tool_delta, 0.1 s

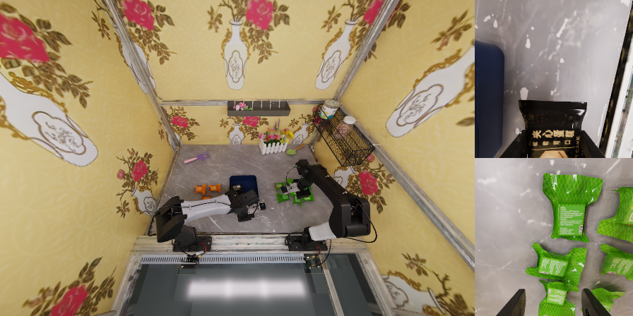R 347 786 374, 1 100 0, -9 0 100, 48. L 43 798 261, 27 96 10, 13 7 -99, 47. Camera 882, -1 77 64, 100 1 0

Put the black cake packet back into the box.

R500500500500500500501 L507499475503511500497
